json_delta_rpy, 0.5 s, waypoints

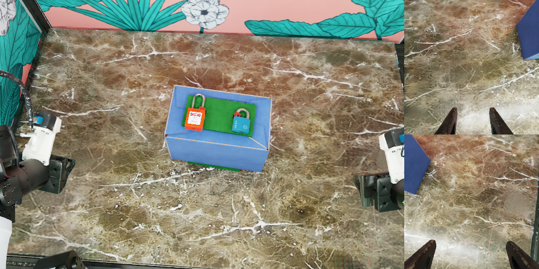R 231 -323 191, 57 12 -81, 21 -98 -1, 80. L 229 331 192, 57 -10 -82, -17 -98 0, 39. Camera -3 3 873, 41 5 -91, 6 -100 -2

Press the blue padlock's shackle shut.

{"right": {"position": {"x": -1.5, "y": -8.4, "z": 0.2}, "rotation": {"roll": -0.8, "pitch": 0.4, "yaw": -2.4}}, "left": {"rotation": {"roll": 0.0, "pitch": -0.1, "yaw": 0.2}, "grip": 0.41}}
